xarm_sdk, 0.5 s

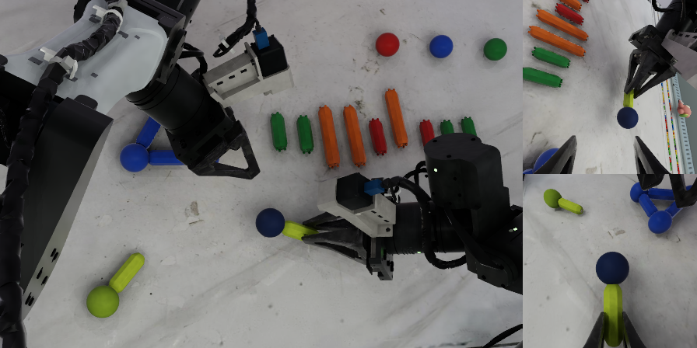R 192 -83 38, 16 78 -61, 97 -24 -5, 16. L 270 8 87, -30 -75 -59, -84 -8 53, 53. Camera 3 201 728, 34 -30 -89, -11 -95 27
right.set_servo_cartesian([192.5, -83.4, 37.6, -175.2, -52.4, 72.4])
right.set_gripper_position(142)
left.set_servo_cartesian([269.7, 7.9, 86.9, 138.1, -37.4, -55.9])
left.set_gripper_position(469)

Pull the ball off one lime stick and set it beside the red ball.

right.set_servo_cartesian([229.8, -71.2, 48.5, -178.7, -57.7, 69.3])
right.set_gripper_position(0)
left.set_servo_cartesian([269.5, 8.0, 86.9, 138.0, -37.4, -55.9])
left.set_gripper_position(476)
